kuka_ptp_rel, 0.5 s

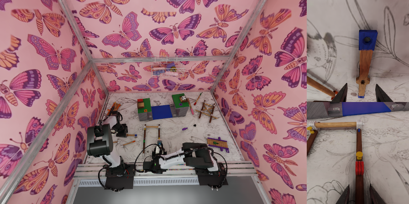R joints 89 121 67 -40 60 94, 150 35 23, 86 -4 -50, -5 -100 0, 29. L joints 9 95 52 -50 14 -78, 252 301 22, -2 -26 -97, 100 -4 -1, 40. Camera -121 73 886, 64 0 -77, -2 -100 -1

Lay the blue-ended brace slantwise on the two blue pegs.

R: GRIP(31.0)
L: PTP_REL {A1 -0.43, A2 0.51, A3 -1.20, A4 2.29, A5 -0.39, A6 -0.40}
L: GRIP(41.3)
